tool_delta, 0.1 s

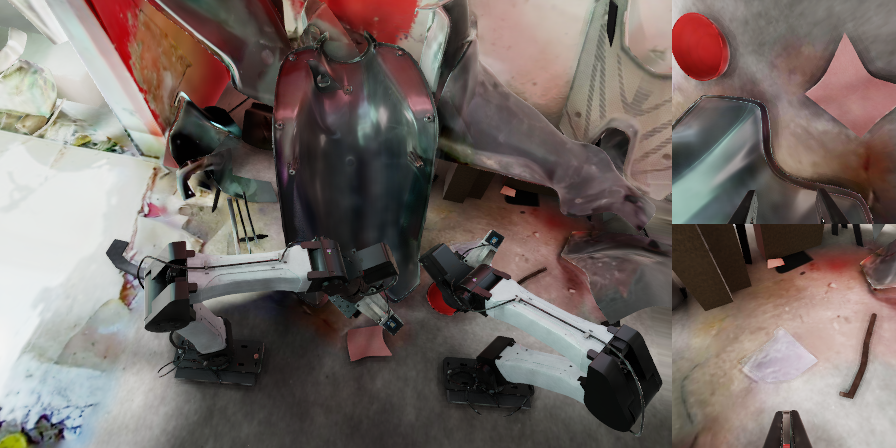R 341 858 406, 48 58 66, 79 4 -62, 6. L 82 832 307, 36 92 13, -68 35 -65, 40. Camera 990, 1 86 51, 100 -2 0

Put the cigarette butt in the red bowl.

R454500497505496490495 L500500500500500500501
